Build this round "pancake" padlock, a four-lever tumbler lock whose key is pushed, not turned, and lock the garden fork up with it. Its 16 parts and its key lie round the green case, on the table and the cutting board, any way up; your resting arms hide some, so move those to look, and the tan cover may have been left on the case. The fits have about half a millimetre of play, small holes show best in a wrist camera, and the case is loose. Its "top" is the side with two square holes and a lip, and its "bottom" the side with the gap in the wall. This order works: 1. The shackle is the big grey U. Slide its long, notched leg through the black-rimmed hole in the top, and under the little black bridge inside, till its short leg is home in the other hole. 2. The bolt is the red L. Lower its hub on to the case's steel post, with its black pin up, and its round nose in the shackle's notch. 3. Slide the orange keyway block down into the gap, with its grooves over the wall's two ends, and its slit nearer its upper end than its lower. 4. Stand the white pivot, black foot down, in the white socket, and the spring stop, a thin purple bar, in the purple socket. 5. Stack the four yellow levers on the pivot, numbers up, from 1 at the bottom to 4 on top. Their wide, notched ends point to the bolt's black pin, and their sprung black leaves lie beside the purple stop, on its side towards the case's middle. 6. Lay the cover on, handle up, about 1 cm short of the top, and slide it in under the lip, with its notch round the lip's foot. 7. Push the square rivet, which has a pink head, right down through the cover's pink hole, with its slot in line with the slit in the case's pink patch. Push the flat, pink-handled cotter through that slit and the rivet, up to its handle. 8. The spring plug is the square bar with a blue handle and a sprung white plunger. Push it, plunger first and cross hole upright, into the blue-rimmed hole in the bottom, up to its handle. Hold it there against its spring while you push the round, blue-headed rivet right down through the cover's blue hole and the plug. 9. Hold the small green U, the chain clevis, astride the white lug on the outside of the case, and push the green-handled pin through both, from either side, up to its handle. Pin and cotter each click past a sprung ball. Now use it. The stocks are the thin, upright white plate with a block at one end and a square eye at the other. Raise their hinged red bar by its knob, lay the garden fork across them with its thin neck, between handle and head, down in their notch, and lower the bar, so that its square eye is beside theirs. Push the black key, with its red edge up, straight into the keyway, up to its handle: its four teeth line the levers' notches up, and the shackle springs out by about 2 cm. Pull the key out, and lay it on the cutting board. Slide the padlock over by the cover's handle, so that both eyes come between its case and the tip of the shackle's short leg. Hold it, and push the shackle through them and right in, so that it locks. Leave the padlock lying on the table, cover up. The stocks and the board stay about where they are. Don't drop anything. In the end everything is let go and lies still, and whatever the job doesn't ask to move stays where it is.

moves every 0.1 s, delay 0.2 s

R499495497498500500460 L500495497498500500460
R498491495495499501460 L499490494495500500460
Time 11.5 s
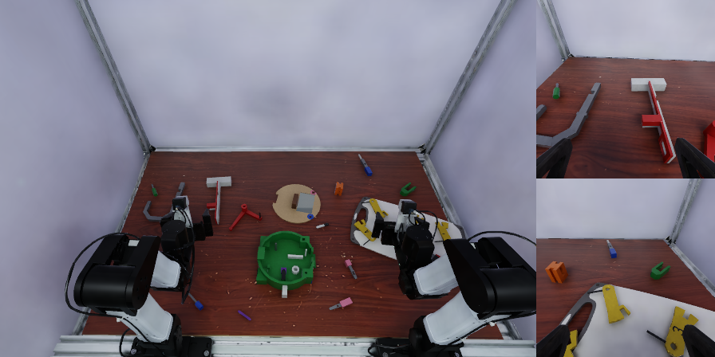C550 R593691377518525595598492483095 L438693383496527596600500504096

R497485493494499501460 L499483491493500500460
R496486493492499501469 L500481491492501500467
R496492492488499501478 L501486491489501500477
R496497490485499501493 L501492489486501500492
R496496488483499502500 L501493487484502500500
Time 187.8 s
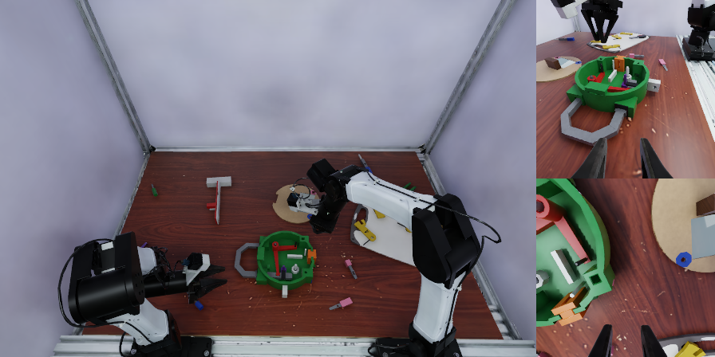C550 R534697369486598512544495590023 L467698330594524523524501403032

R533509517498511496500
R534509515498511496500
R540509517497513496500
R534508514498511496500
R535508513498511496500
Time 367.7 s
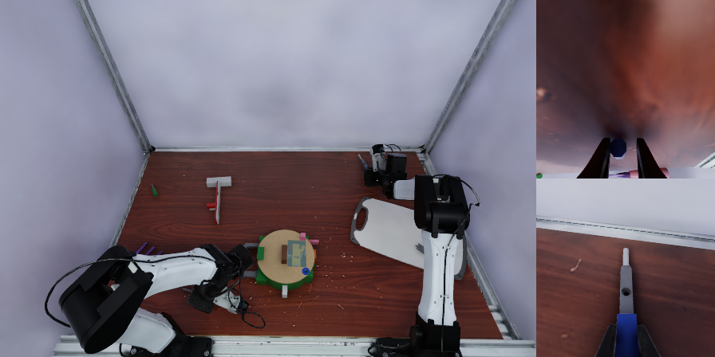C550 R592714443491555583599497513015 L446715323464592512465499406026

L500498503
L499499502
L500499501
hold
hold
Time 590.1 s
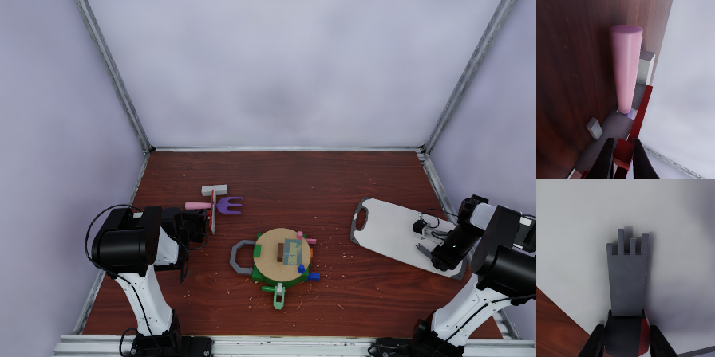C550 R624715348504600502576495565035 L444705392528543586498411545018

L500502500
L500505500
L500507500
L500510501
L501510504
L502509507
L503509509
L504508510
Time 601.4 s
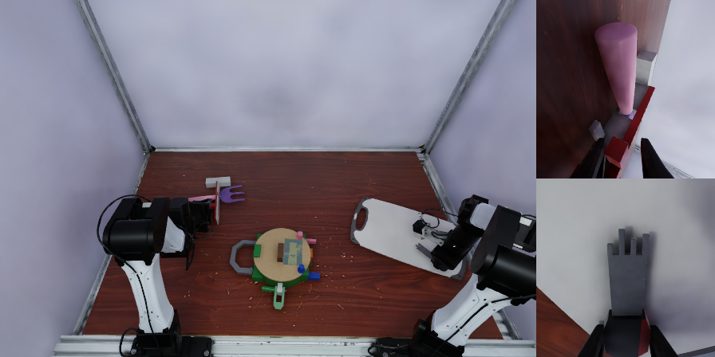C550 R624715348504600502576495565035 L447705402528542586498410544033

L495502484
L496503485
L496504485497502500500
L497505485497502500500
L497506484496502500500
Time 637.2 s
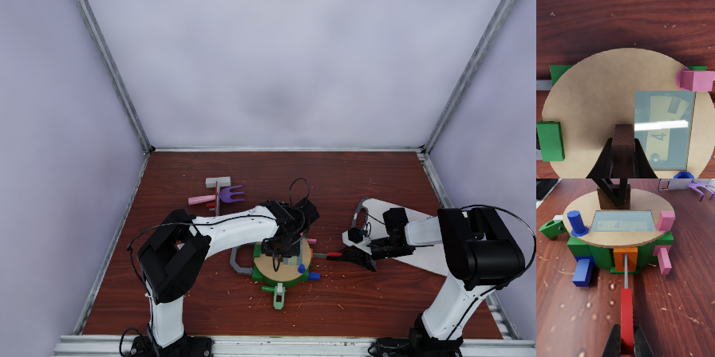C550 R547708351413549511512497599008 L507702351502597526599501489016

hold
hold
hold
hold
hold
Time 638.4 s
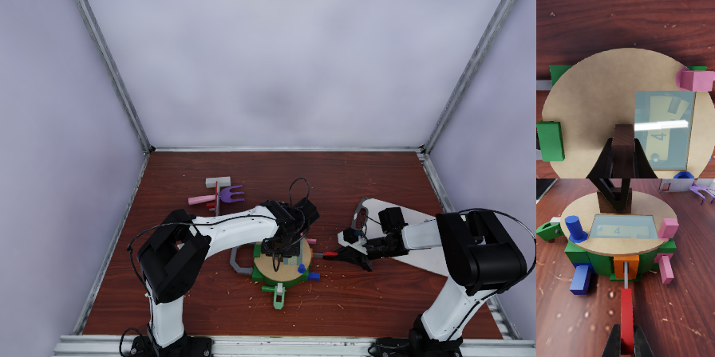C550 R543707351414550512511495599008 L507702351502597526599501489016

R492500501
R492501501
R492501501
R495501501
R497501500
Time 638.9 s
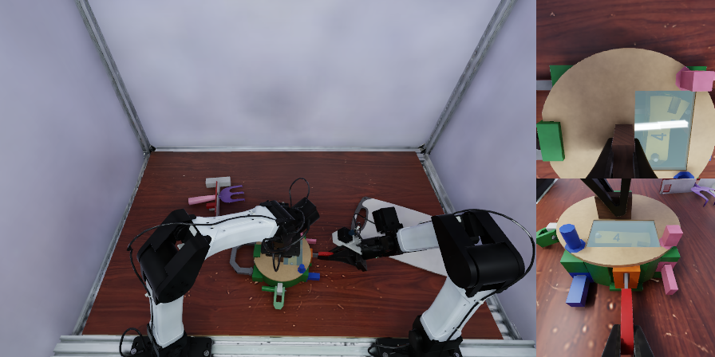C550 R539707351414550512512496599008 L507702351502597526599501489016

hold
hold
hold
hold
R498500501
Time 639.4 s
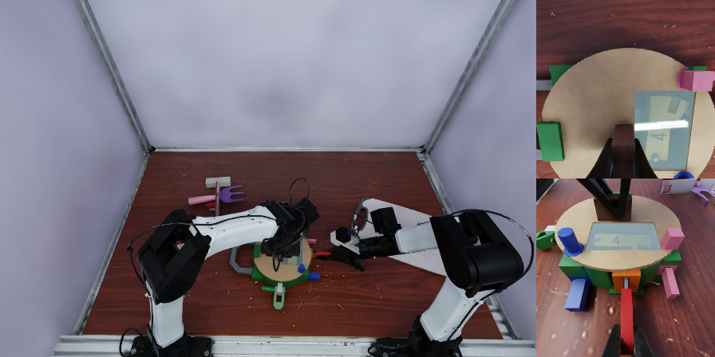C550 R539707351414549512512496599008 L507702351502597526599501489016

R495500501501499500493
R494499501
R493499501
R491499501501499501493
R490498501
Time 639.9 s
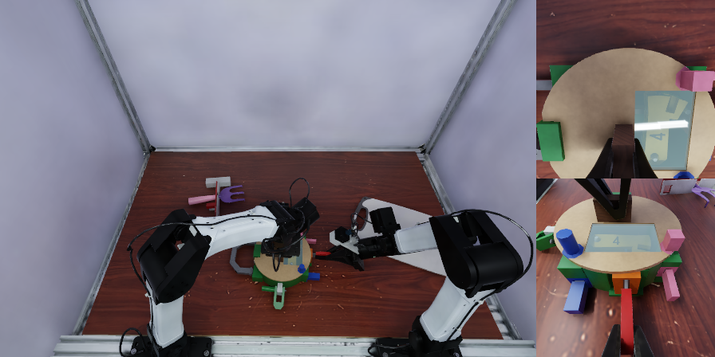C550 R538707352414550512512496599008 L507702351502597526599501489016

R490498500501498502493
R489497500501498503493
R490497500502498503493
R491497500502498502493
R492497500502497502493
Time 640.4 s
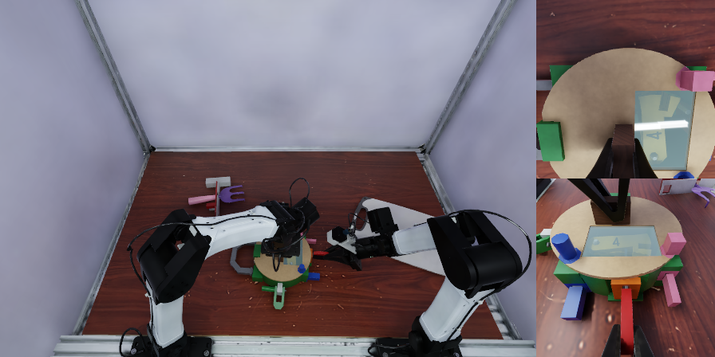C550 R536708352414550513513497599008 L507702351502597526599501489016

R492497500502497502493
R492497500502497502493
R492497500502497502493
R493497500502497502493
R495497500501497502493
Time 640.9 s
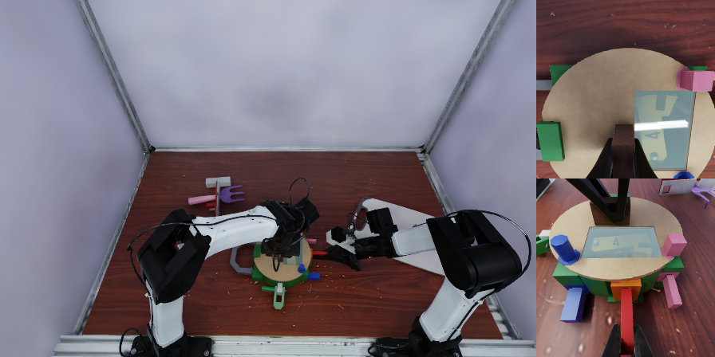C550 R536708352414550513513496599008 L507702351502597526599501489016

R495497500501497502493
R495497500501497502493
R495497500501497502493
R495497500501497502493
R495497500501497502493
R495497500501498503493
R495497500501497502493
R495497500501497502493
R495497500501497502493
R495497500501497502508
R495497500501497502500
R495497500501497502500
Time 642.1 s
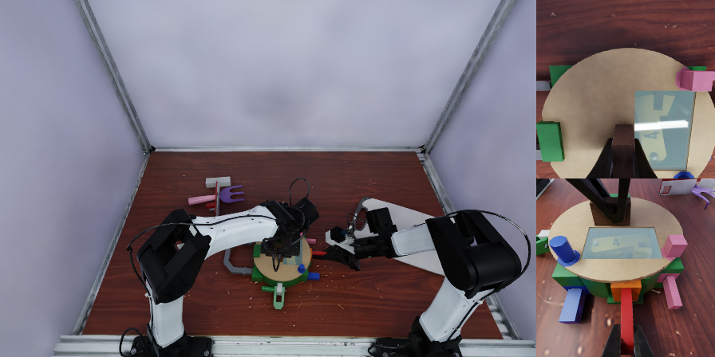C550 R536708352414550513513496599008 L507702351502597526599501489016

R495497500501497502500
R495497500501497502500
R499498500
R502498501501498501500
R502498500
R505499500500499500500
R507499500500499499500
R510500500
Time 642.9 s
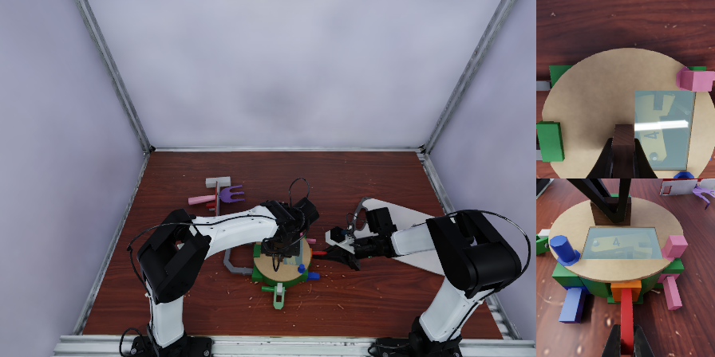C550 R536707352414550513512495599009 L507702351502597526599501489016

R512500500499500498500
R511500500
R510500499
R509500500
R509500500
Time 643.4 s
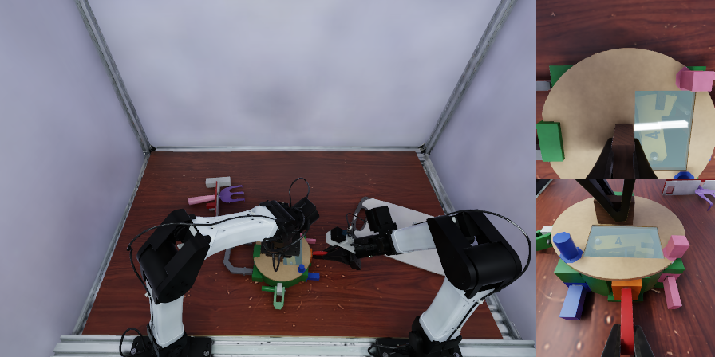C550 R536707352415551512510493599009 L507702351502597526599501489016

R509500500
R509500500
R507500500
R504500500
R502500500
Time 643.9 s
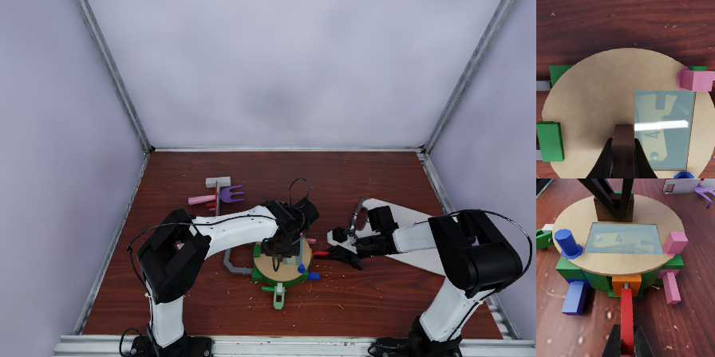C550 R538707352415551512511495599009 L507702351502597526599501489016

hold
hold
hold
R506500500
R510500500
R513500500
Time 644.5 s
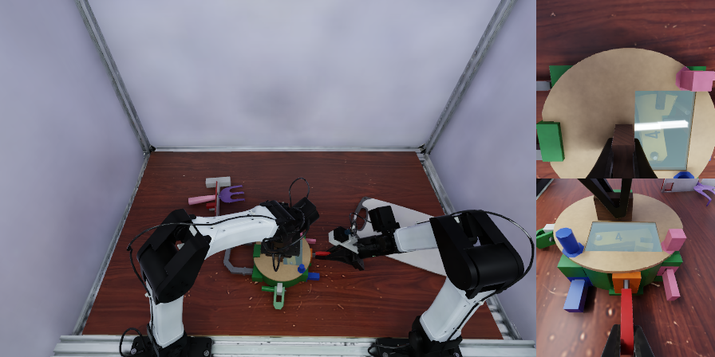C550 R538707352415551512511495599009 L507702351502597526599501489016

R509500500
R507501500
R507501500
R508501500
R509501500
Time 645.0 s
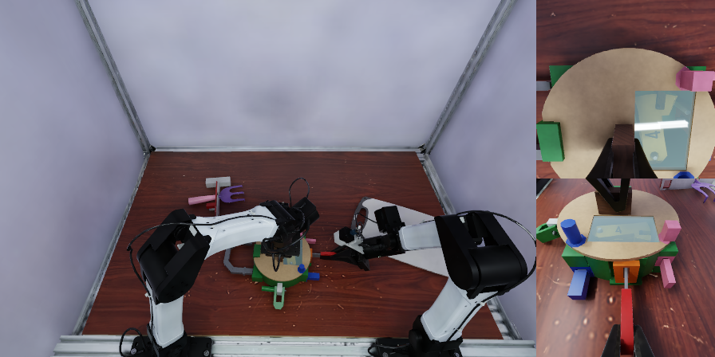C550 R542707351415552512511495599009 L507702351502597526599501489016

R508501500499500500500
R505501500
R502501500
hold
hold
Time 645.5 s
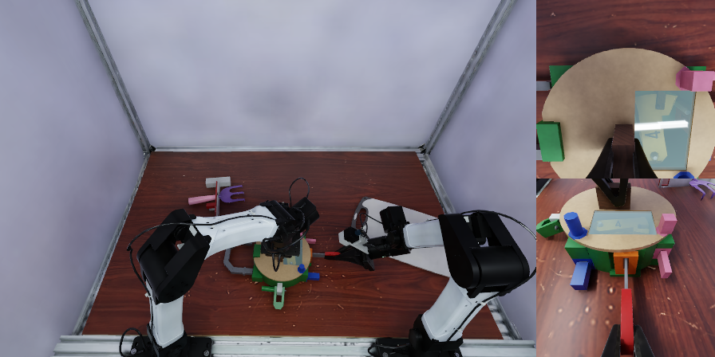C550 R545707351416552512512495599009 L507702351502597526599501489016

hold
hold
hold
hold
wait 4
R505501500
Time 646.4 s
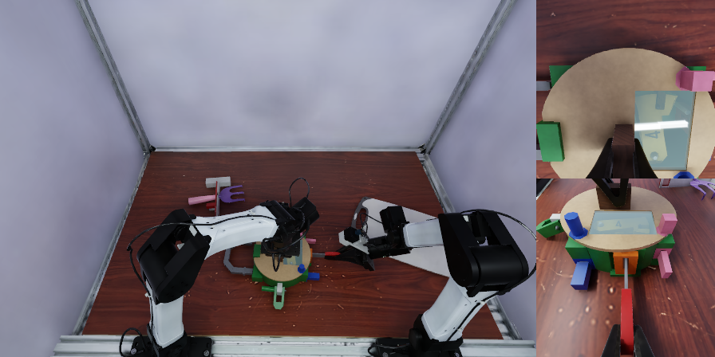C550 R545707351415552512511496599009 L507702351502597526599501489016

R511500500
R514500499
R514500499
R512500499
R510500499
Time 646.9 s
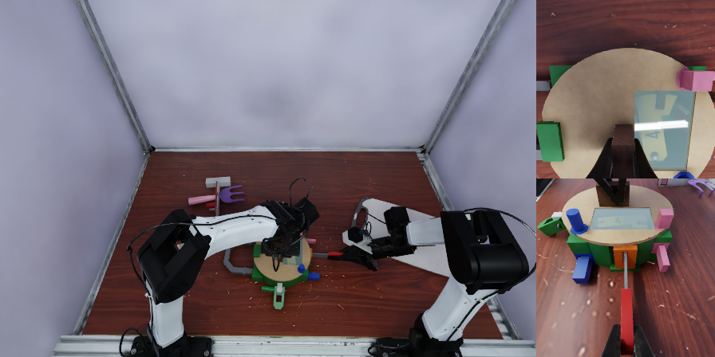C550 R549707351415551512512497599009 L507702351502597526599501489016

R509499499
R509500496
R507500494
R504501494
R501500494
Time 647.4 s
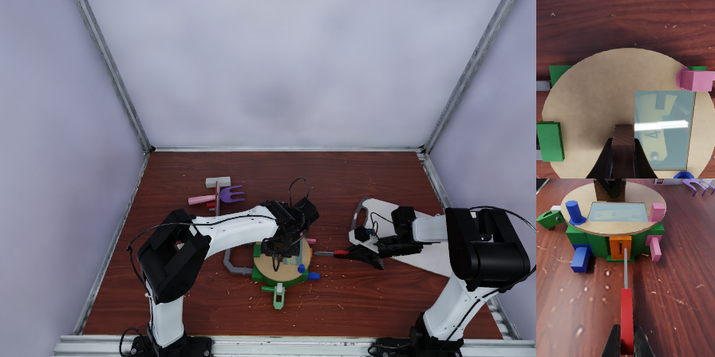C550 R553707352415552514513494599009 L507702351502597526599501489016

R499500495
R499500496
R500500496
R500500496
R499500497
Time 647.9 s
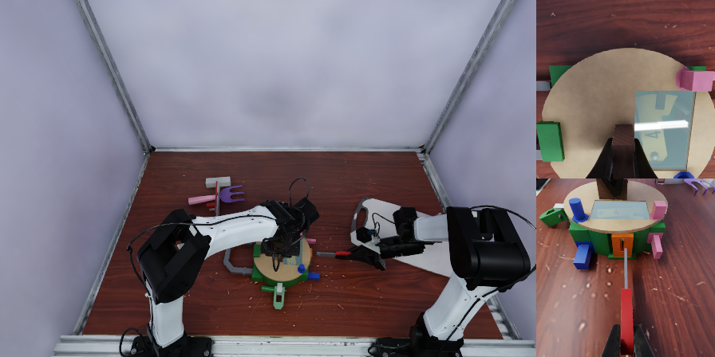C550 R553707351415552513512495599009 L507702351502597526599501489016

R500500498
hold
hold
hold
hold
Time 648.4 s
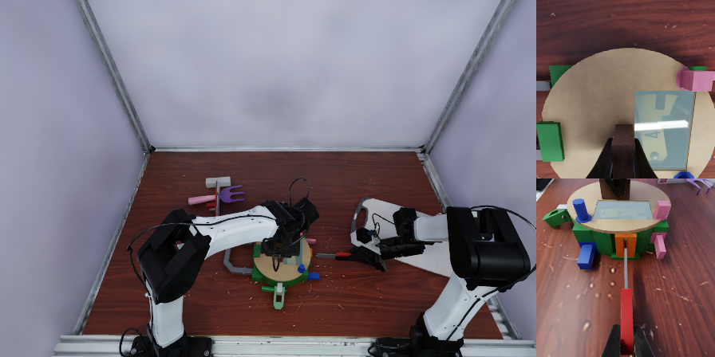C550 R553707350415552512511496599009 L507702351502597526599501489016

hold
R504492501501500501490 L501501500500500500523
R509484501501501502492 L501501500500500500523
R518476505506505501493 L501500500500500500519
R524471508512509499493 L501496500
R530472511516512497493 L501495500
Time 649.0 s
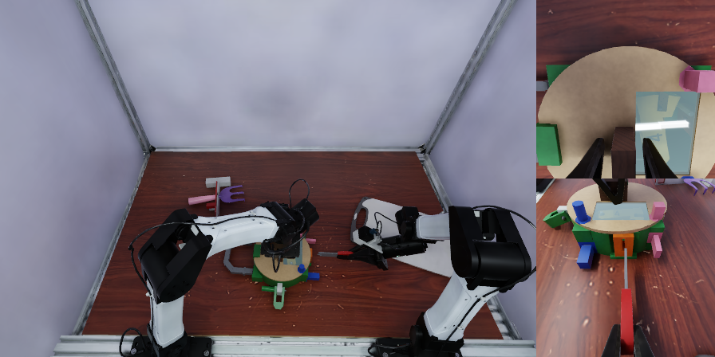C550 R556705352415551514514495599008 L507703351502597525599501489037

R533478511517514495493 L501495500
R536488509515516495493 L501488498
R538493510515517493493 L501481496
R541495511515518492493 L499469494
R543495513515519491493 L498457493
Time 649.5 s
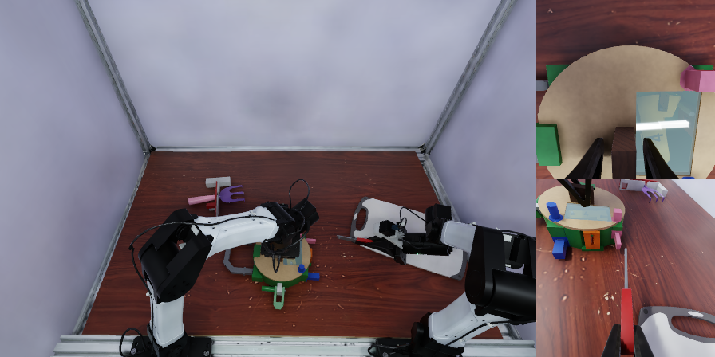C550 R571696356424550541533474591008 L506703351501597525599502489037

R541498511513518491493 L486460502499498498500
R538499509511516491493 L475468512497496498500
R535500508510515491493 L465480519495495499500
R535501506509515491493 L459488523494495500500
R535501505509515490493 L461491520494497499500
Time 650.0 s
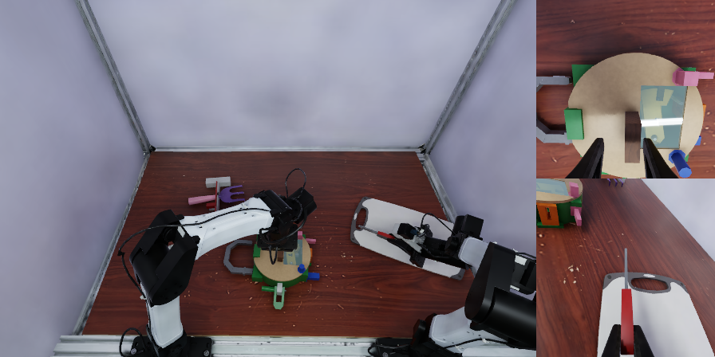C550 R586694359439547564549459577008 L501694355501598522600501495037

R537501505509515490493 L464491519494498499500
R528500505507511492493 L476491513496500498500
R529501503506512492493 L476492512496500498500
R531502501506513492493 L472495511495500497500
R536504499506515492493 L466497513494499497500
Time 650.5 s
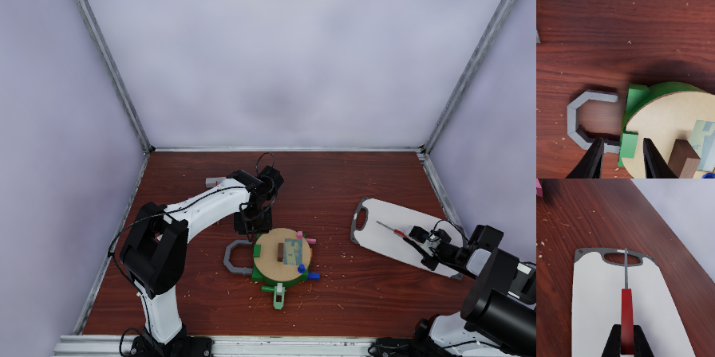C550 R597694360453545576556449565008 L486694363499599515600500504037

R528502500505512492493 L472496512495499498500
R529501500505512492493 L472498509495500497500
R532503498505514492493 L471500508494500497500
R539506495505517492493 L465502508493499496500
R531505497504513493493 L471502507494499497500
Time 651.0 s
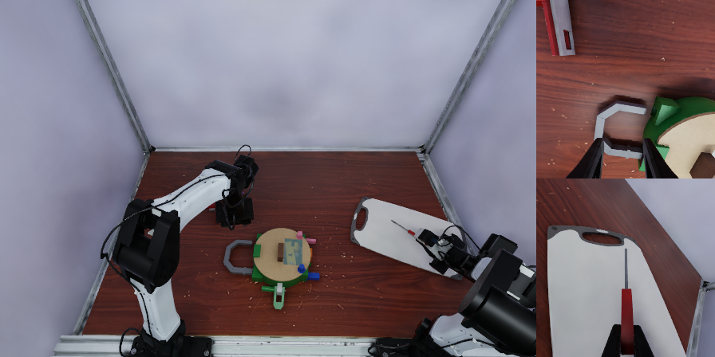C550 R608696358468543584562442553008 L474693369502600509600497509037

R530508496503513493493 L472501504495499496500
R531511495503513493493 L470501503495499495500
R536515491502516494493 L465502504494498493500
R528511494502513495493 L471502503495499495500
R521510498502509494493 L472502501496499494500
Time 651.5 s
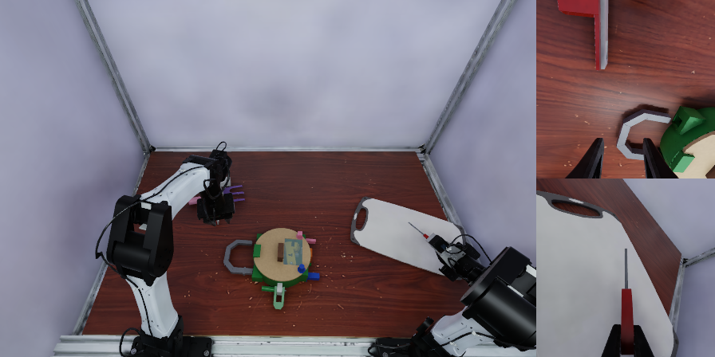C550 R619700355483542589568439541008 L459695373506600503598493518037

R514512500502506495493 L472501499496499493500
R513517499501506496493 L466502499496498492500
R511513498501506496493 L471502499496498494500
R510507500501505495493 L473503497497499493500
R509502501502504495493 L477502496498500493500
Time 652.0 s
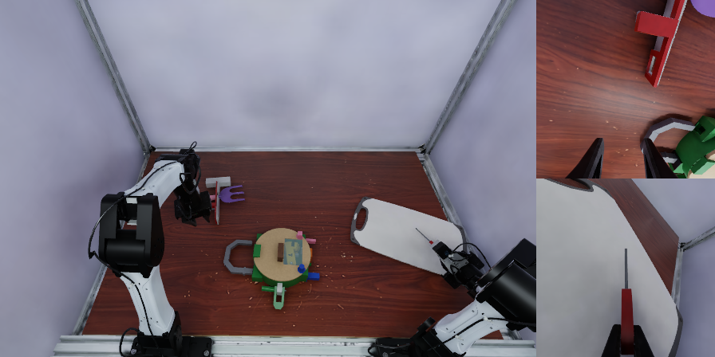C550 R623707354489542590570439537008 L443697374512599499596489527037

R508503501501504496493 L478501495498499492500
R506504500501504497493 L477502495497499493500
R505504499500504497493 L484502495497500494500
R505502499500504497493 L490501496498501494500
R505501499500504497493 L493500497499501495500
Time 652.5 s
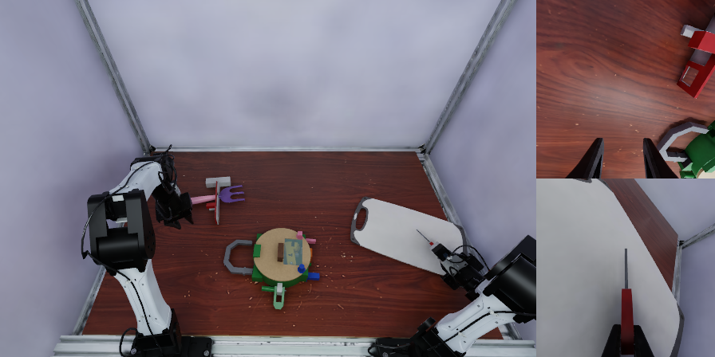C550 R624708354490541591569437536008 L433699374519598497593483532037

R504501499500503498493 L494499497499501495500
R504501498500503498493 L494500497499500496500
R504501498500503498493 L494500497499500496500
R503501499500503499493 L494500497499500496500
R503501500 L494500497499500496500
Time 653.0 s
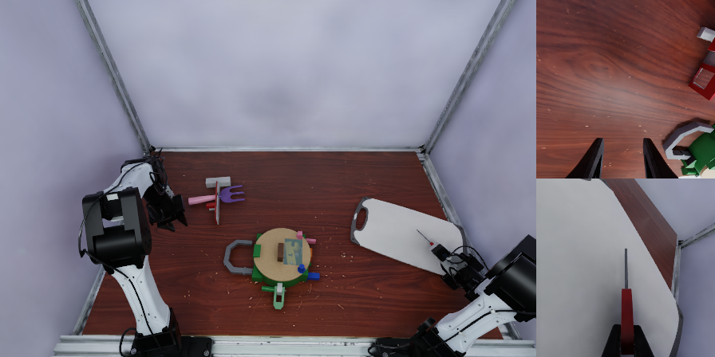C550 R625708354491540591568436535008 L429700373522597496592480533037

R502500500 L497500498499501496500
L500499498499501497500
L503497499
L503496499
L503497499
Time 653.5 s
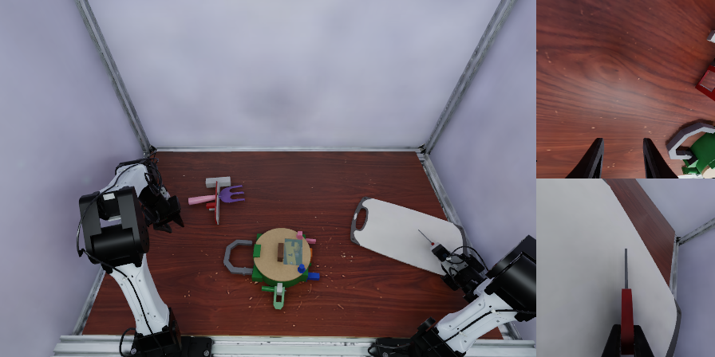C550 R626709354494541591569435534008 L427701372524597496592479534037

L503497499
L502497499
L502498499
hold
hold
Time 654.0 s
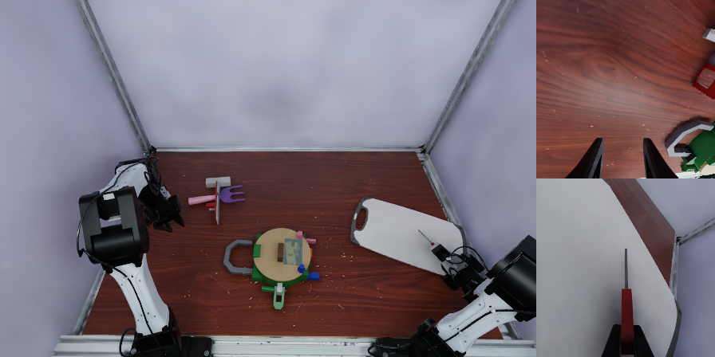C550 R626709354494541591569435534008 L428700372525597496592478533037

hold
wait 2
R500500500500500500514
R499500500500500500509
R500500500500500500506
hold
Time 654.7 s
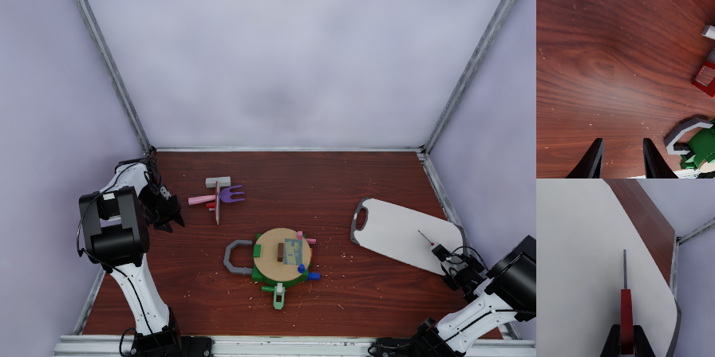C550 R626709354494541591569435534019 L428700372526597495592477533037

hold
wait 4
R495498498
R490497496
R484495492
R483494492
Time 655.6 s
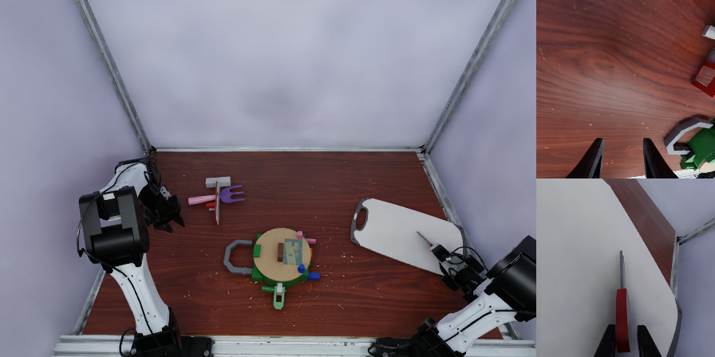C550 R625708353494541591569435533017 L428700372526597495592477533037

R485495492
R489498495
R488494495
R486488494497499502500
R487490494498499502500
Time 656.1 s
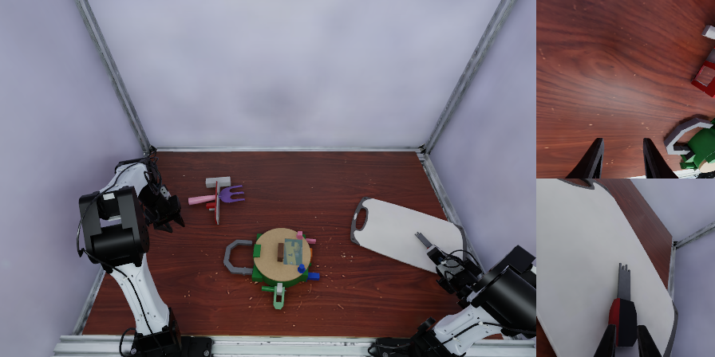C550 R620705350495539592568434532017 L428700372526597495592477533038

R489499496497499503500
R490510496495499505500
R492511497496499505500
R494509498497499503500
R495507499497499502500
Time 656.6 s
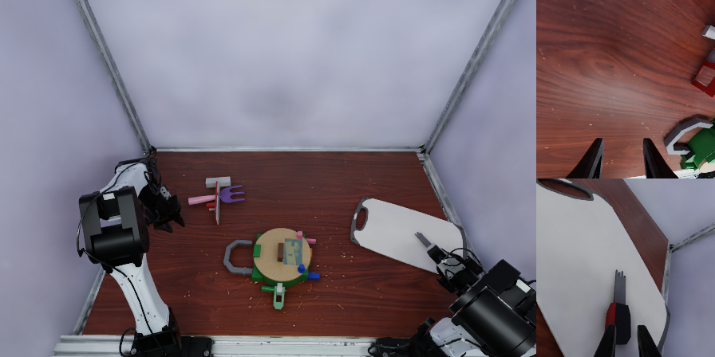C550 R618701349495539592567433532017 L428700372526597495592477533038

R495505499
R497503500
hold
hold
hold
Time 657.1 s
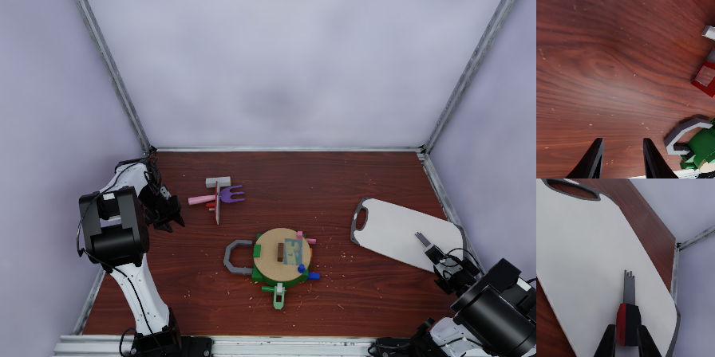C550 R617703349493541591569436534017 L428700372526597495592477533038

hold
R497493503501499499540
R494488506502497498540
R485481514501494500531
R478478520500491503511
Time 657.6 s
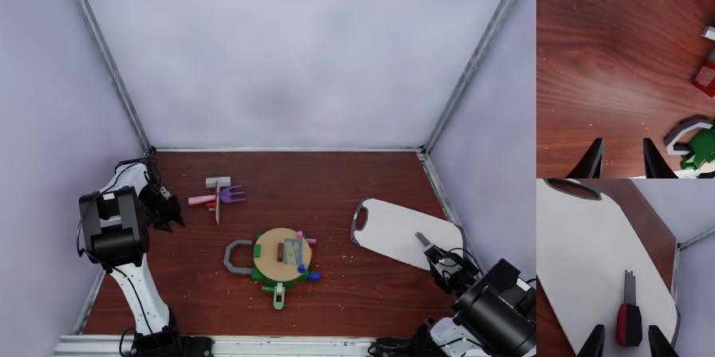C550 R616702350493541591567435535056 L428700372526597495592477533038

R481479520499492504506
R481480521497493506500
R477482521495493507500
R470481523494491508500
R481484517496495506500
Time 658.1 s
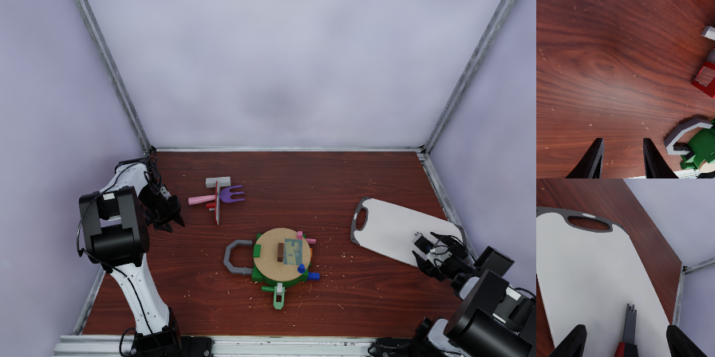C550 R605695357477542588562437546066 L428700372526597495592477533038

R480486515495496506500
R475487515494495507500
R466483519494492507500
R477484515496495505500
R478487513494496505500
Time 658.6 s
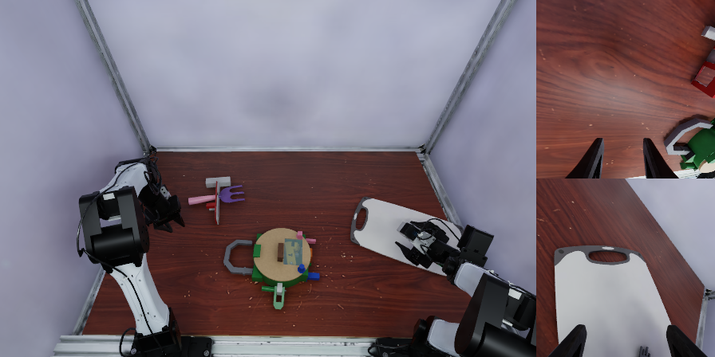C550 R591692363462546580558444559066 L428700372526597495592477533038

R473490512492495506500
R463488514492492507500
R475489512494496505500
R475491509493497505500
R471491509492496504500
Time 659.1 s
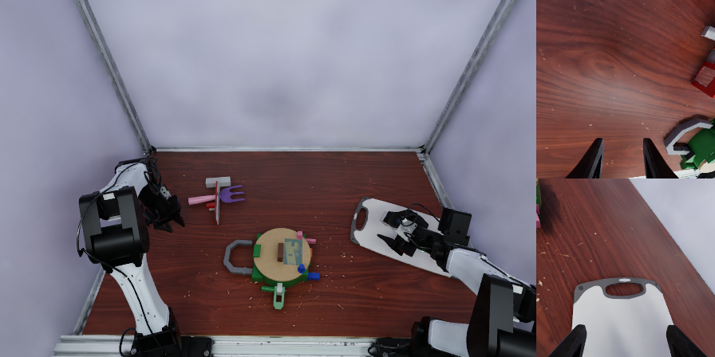C550 R578689367450549571552452570066 L428700372526597495592477533038

R461490510491493505500
R473490509494496504500
R474491506493497503500
R470493504492496503500
R460491504491494503500
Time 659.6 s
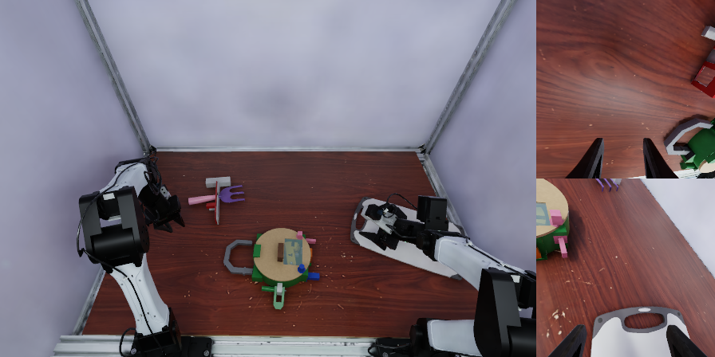C550 R565688368442554561547461579066 L428700372526597495592477533038

R472492505494496503500
R474493503493497502500
R470494501492497502500
R460493499491494502500
R470493501494497502500
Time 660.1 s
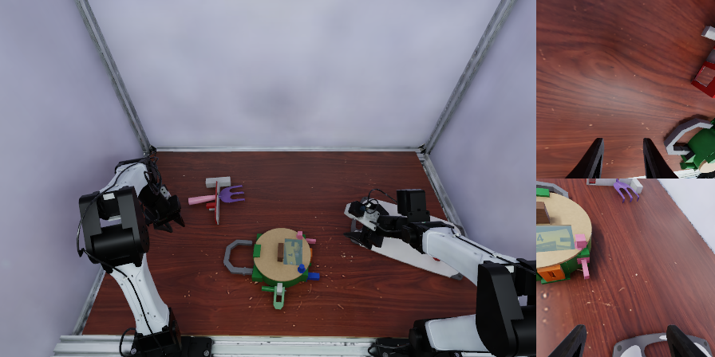C550 R551688367435558548538470587066 L428700372526597495592477533038

R473495499493498501500
R470496497493497500500
R461496494492495500500
R471495498494497501500
R473496496493498500500
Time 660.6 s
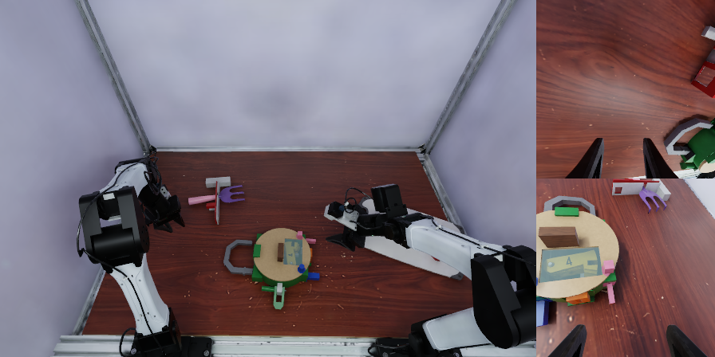C550 R536688363430563535527478594066 L428700372526597495592477533038

R471497493493497499500
R462498489492495499500
R471497493494497500500
R474500493494498499500
R476500492494499499500
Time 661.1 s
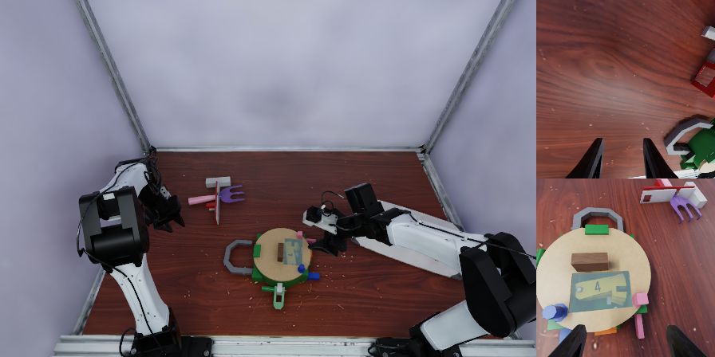C550 R523690357429567522518487598066 L428700372526597495592477533038

R472500491494498498500
R474500492495498499500
R482498498496500499500
R486500501
R487500503498501500500
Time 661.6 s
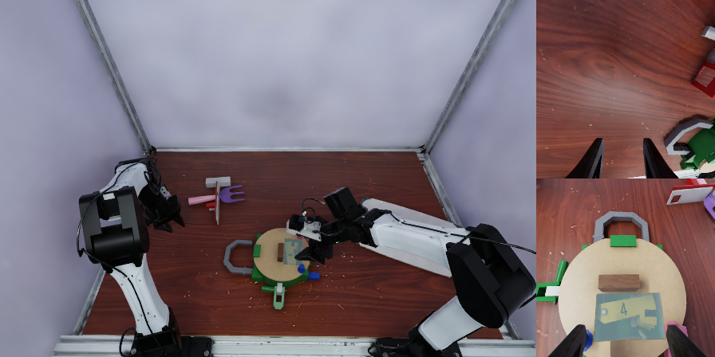C550 R514693351430571513512493599066 L428700372526597495592477533038

R487501504
R487500506
R488498507501501502500
R487496508
R487497508501501502500
